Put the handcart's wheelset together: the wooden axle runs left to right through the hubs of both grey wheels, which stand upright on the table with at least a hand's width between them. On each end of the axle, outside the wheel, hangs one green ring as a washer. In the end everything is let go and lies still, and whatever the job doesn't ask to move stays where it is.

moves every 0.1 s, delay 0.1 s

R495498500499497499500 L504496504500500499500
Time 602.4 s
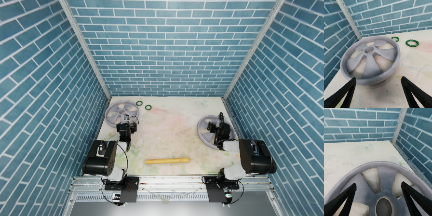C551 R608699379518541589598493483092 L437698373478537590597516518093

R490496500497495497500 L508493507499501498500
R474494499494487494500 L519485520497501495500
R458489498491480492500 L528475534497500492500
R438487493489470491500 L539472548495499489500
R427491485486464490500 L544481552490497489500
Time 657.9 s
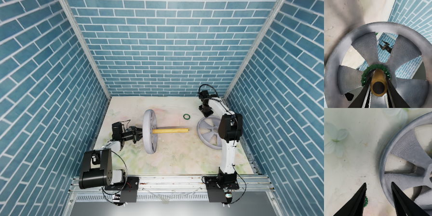C551 R594703401524595520541509409050 L476685349589519542491418556029

R510506499502512496500
R509506498500507496500
R509506497499505495500
R509506497498504495500
R509506497498504495500
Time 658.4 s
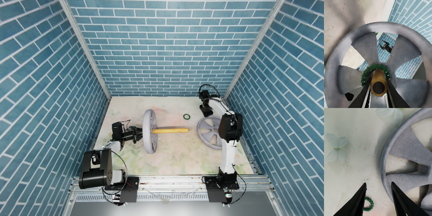C551 R595703402526594521532513406050 L476685349589519542491418556029

R507505497498503496500
R505502498499502497500
R503499498
R502498499
hold
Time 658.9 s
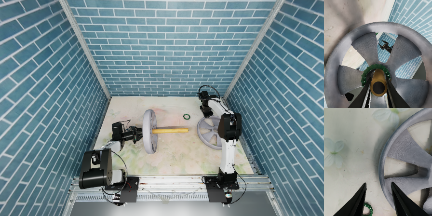C551 R597705402530593520529511405050 L476685349589519542491418556029

hold
hold
hold
hold
hold
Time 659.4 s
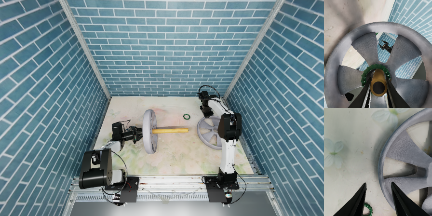C551 R597705401531593519529510405050 L476685349589519542491418556029

L501500499
L502500499
L504500499500502500490
L505500499
L508500499500503500490
L510500499499504500490
L510500499499504500490
L509500499498504500490
L507501499498503500490
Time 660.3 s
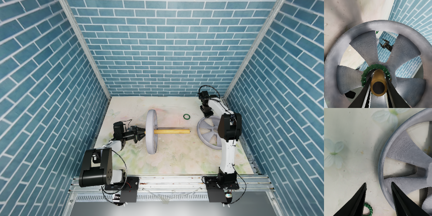C551 R597705401531593519529510405050 L479685349590519539493417556029

L507501498498503500490
L505501498498502500490
L504501498
L503501499
L503501499
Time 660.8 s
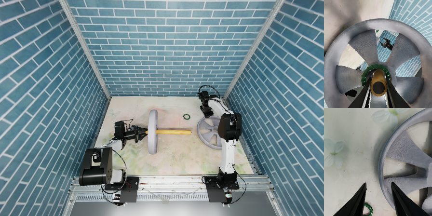C551 R597705401531593519529510405050 L480684349591519537495417555029

L503501499
L502501499
L502501499
hold
hold
hold
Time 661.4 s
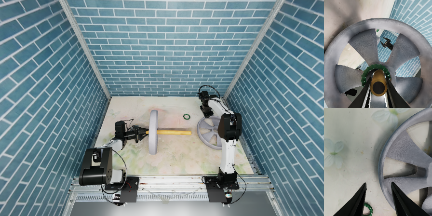C551 R597705401530593519529510405050 L481684348591519536495417556029

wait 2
R502503500
R504505500499500500500
R508514501497501500500
R511523502495501500500
R512530502494502500500
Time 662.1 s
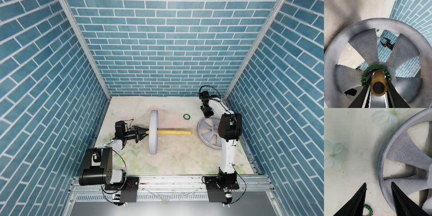C551 R598706402530594518528509404050 L481684348591519536495418556029

R511533501493502499500
R508526501495501499500
R506520502496500499500
R504512501
R503506502
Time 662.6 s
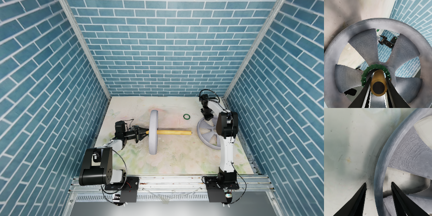C551 R602717402531595510525502403050 L481684348591519536495418557029

R502503501
R501502501
R501502501
R501502501
R501502501
R501502500
R501502500500500500460
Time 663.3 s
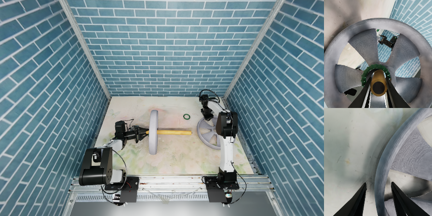C551 R603718402531595509525501403050 L481684348591519536495418557029

R501501500500500500460
R501501499500501500468
R500501499500502500484
R500501498499501500484
R500501498499500500484
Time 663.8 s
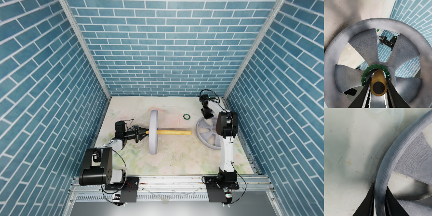C551 R603718403531594510526502403016 L481684348591519536495418557029

R500497498
R500493498
R497482497500500501490
R495470497501499502490
R487450494505495505490
R479432491509492507490
R469411485515488511490
R463395481521484514490
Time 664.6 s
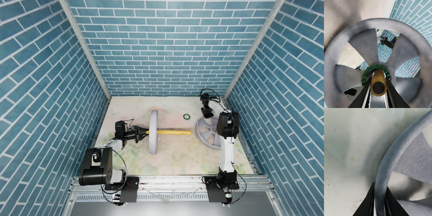C551 R600713402525596513526506404016 L481684348591519536495418557029

R457390478526481516490
R454395476528479517490
R454405473529478518490
R454411472530476519490
R455414468532475521490
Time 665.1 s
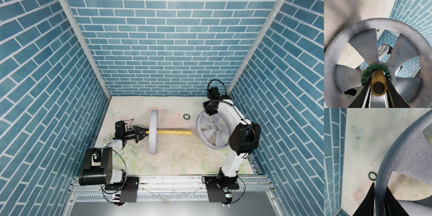C551 R586680392500591541538538416016 L481684348591519536495418557029

R455412468535474522490
R456412466538474524490
R458413465541474524490
R461418464542474525490
R465420463544474525490
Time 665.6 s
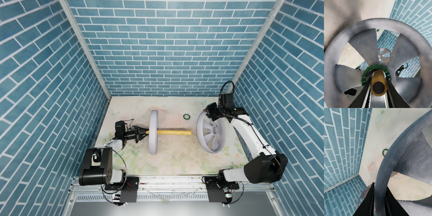C551 R573659375464571561540571442016 L481684348591519536495418557029

R469424464544475524490
R470426464545475523490
R473429467544476522490
R475431468542477520490
R478434470540479517490
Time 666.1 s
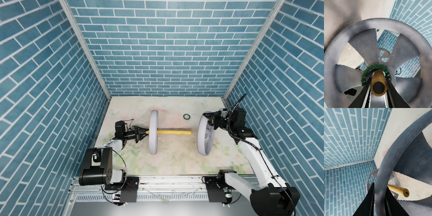C551 R567651361436538567525593472016 L481684348591519536495418557029

R481435469539481515490
R483438470537483513490
R486440470536485511490
R487443472534486508490
R489445472533488507490
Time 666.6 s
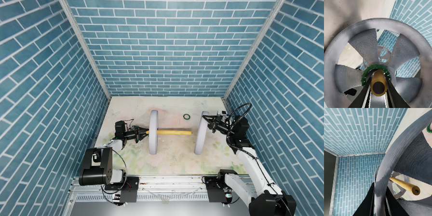C551 R563647355424512563509599491016 L481684348591519536495418557029

R490447472531489506490
R491449471531490505490
R491453473529490504490
R492458475527491503490
R491465479523492502490
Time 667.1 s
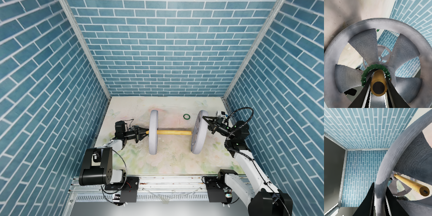C551 R562644351419498558499600502016 L481684348591519536495418557029

R491474485518493502490
R490482490514493501490
R490487493511494501490
R488484490512493500490
R487483489512493500490
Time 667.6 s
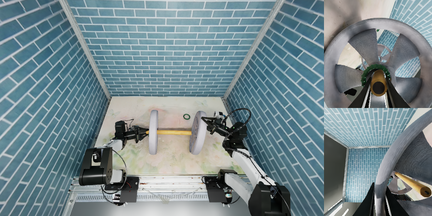C551 R560646352416496554496600501016 L481684348591519536495418557029

R488483488512494499490
R489483488512495499490
R492483488512496499490
R494483489512497499490
R495483490512497499490
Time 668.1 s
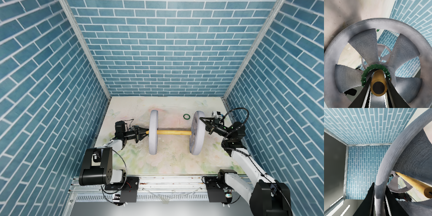C551 R558646351414495551495600501016 L481684348591519536495418557029

R495483490512497499490
R495483490512497499490
R496484490512497499490
R497484491511498499490
R499484493510499500490
R500484495509500500490
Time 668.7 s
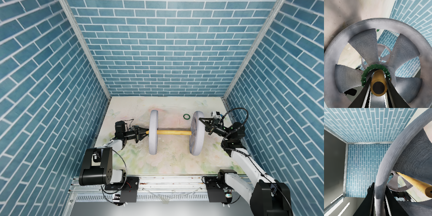C551 R557646349413494548495600503016 L481684348591519536495418557029

R501486497508500500490
R501491499505501500490
R501495500
R501497501
R501498502
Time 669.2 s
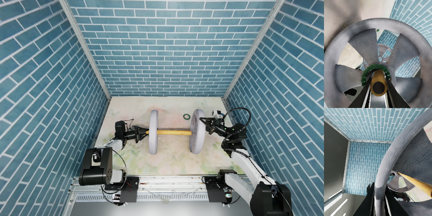C551 R556642348412491547495599511016 L481684348591519536495418557029

R501499502
R501500502
R501500502
R501500502
R501500502
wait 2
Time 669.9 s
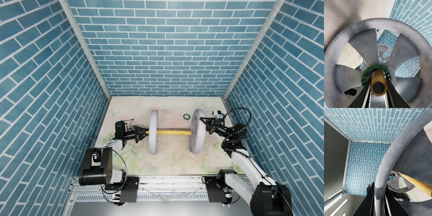C551 R557642348413490548495599511016 L481684348591519536495418557029

hold
hold
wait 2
R499498499
R498498498501499500490
R495497496502497500490
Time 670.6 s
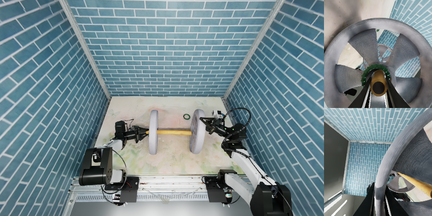C551 R557643348413491548495599510016 L481684348591519536495418557029

R492496493502496500490
R490495490503495500490
R489494489503495500490
R491494490503496500490
R493496492502496500490
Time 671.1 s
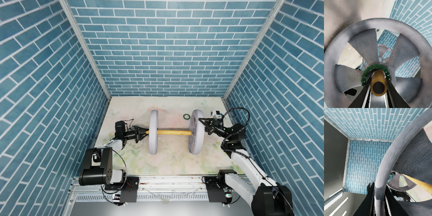C551 R554642346411490545495599511016 L481684348591519536495418557029

R496498495
R498499497
R498499497
R498499497
R498499497
R498499497
R498499498
R498499498
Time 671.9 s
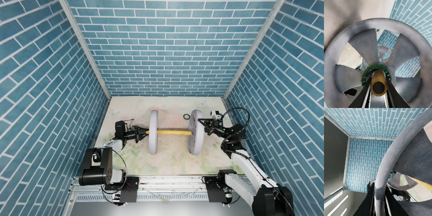C551 R553641345410490543495599512016 L481684348591519536495418557029

hold
hold
hold
hold
hold
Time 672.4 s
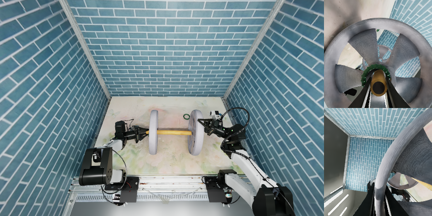C551 R553641344410490542495599513016 L481684348591519536495418557029

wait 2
R499500500
R498501499
R496501498500499500490
R495501497500498500490
R493501496499497500490
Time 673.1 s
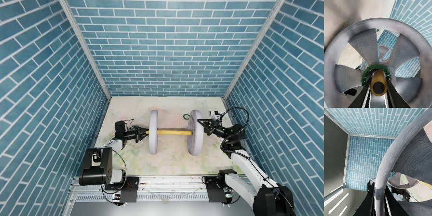C551 R552641344409490540494599513016 L481684348591519536495418557029

R491501496499497500490
R489501498499496500490
R489501502498496500490
R487502507497496500490
R485501510496495500490
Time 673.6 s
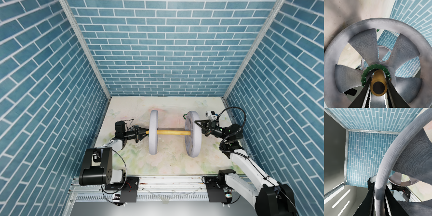C551 R547641342407490534494599511016 L481684348591519536495418557029

R482501509496495500490
R482501508497496500490
R481501505500499500490
R482501504502502500490
R482501501505506501490
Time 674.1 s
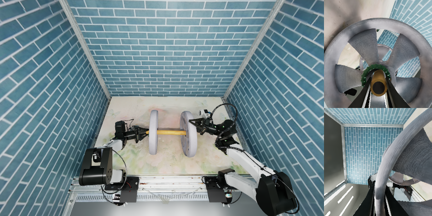C551 R539642343404492527493600507016 L481684348591519536495418557029

R483501500508509501490
R486502500508510501490
R489504500508511501490
R495505501507510501490
R499503502506510501490
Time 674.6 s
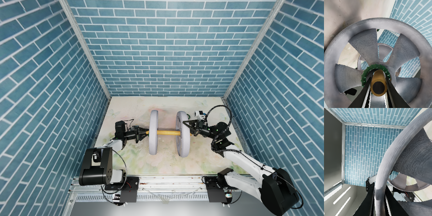C551 R531642340405489530493599513016 L481684348591519536495418557029

R503501503506508501490
R504500502505506501490
R505500501505504500490
R504501499504503500490
R504501498504502500490
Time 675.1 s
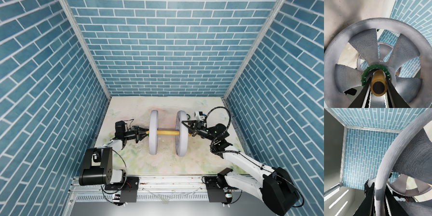C551 R530642341407488535493599515016 L481684348591519536495418557029

R504501499504502500490
R503501499503502500490
R502499499
R502499500
hold
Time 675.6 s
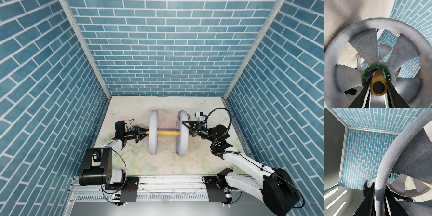C551 R531643341408487537494598518016 L481684348591519536495418557029

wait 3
L499500501
hold
R499501500
R499502501500498500490 L498500501500499501490
R499503502 L498500501
R499505502500497500490 L498500500500497502490
R498506503500496500490 L498500500500496503490
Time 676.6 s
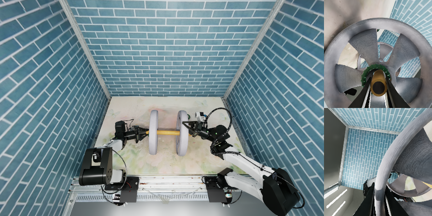C551 R531643341408486536493598519016 L481685348591519536495418557029

R498507503499496500490 L498500499500495504490
R498508503499496500490 L499500499500495505490
R498507502498497500490 L500500499501496505490
R498507501498497500490 L500500500501497505490
R498505500498497500490 L500500500501499504490
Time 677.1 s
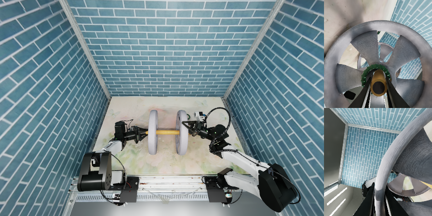C551 R531645342407486534493598521016 L481684348589524540496418558029

R499505500498497500490 L499500500501499504490
R499504500498498501490 L500500501501499504490
R499504501 L500500501502499504490
R499502501 L500500501502499503490
R499501501
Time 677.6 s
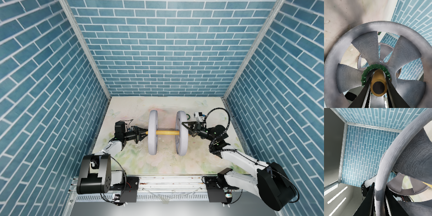C551 R531646342406486533493598520016 L481684348588526540498418557029

hold
hold
hold
hold
hold
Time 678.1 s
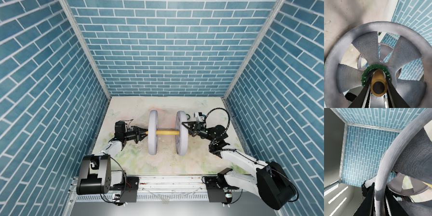C551 R531646342406486532492598520016 L481684348587526541498418557029

hold
R499501500499499499531
R500501500499500499531
R499502501498500499524
R498513502493499497500 L498500502
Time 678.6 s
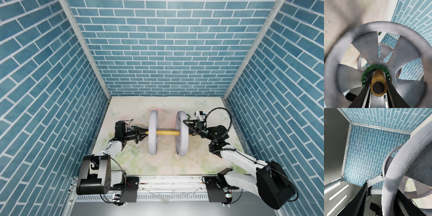C551 R531642341407481531489596525045 L481684348587527541499418557029

R499515503493500496500 L498500502
R499514503493500496500 L498500502
R498514503493500496500 L498500502
R498513502494500497500 L498500502
R499512502495500497500 L498500501
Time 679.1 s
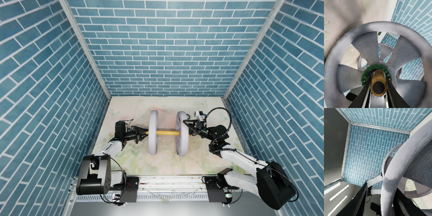C551 R531643342407483532490597523045 L481684348587527541499417556029

R503509502497501498500
R506507502498502499500
R514504502500504499500
R521503502501507500500
R530506503503511499500
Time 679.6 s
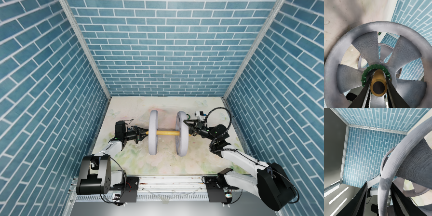C551 R533644343408484535491597521045 L481684348587527541499417556029

R534510505504513497500
R538513518506518491500
R539515529509521486500
R537523546508523477500
R535526559506524470500
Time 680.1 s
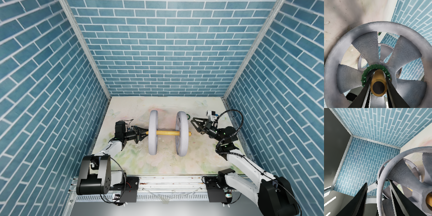C551 R548644349416486552504595530045 L481684348587527541499417556029

R530532570503522462508
R527544573499520457508
R522561569493514452514
R521573562489510450509
R518580551487503448512
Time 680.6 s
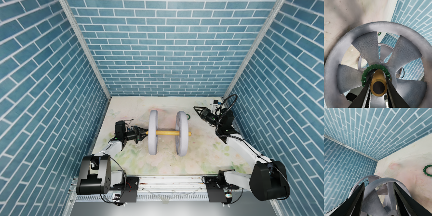C551 R556653376432518571551581529059 L481684348587527541499417556029

R517583541486498448508
R514585530485492449511
R510585522485487450507
R506583513486480452509
R505581508486476453506
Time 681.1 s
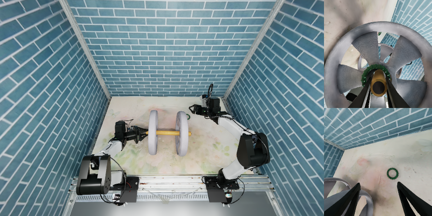C551 R560679395453562563588542523076 L481684348587527541499417556029

R504574503489474459506
R503567500491473464500
R503552496493477473500
R502539497495482480500
R501525496497488488500
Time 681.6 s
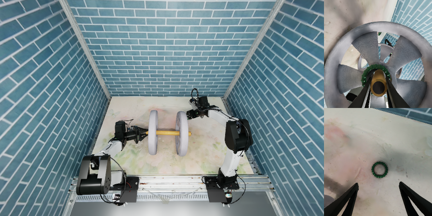C551 R561701398470584545588506547083 L481684348587527541499417556029

R500517497498493493500
R499515496497496496500
R499515496497498497500
R498515496496498498500
R498515496496499498500
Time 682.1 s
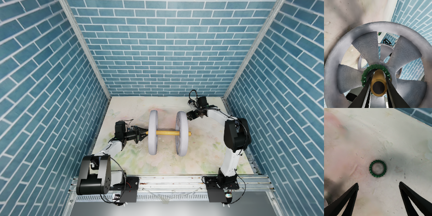C551 R562703398473586544585500553083 L481684348587527541499417556029

R498513497496499498500
R499509497
R500503499
hold
hold
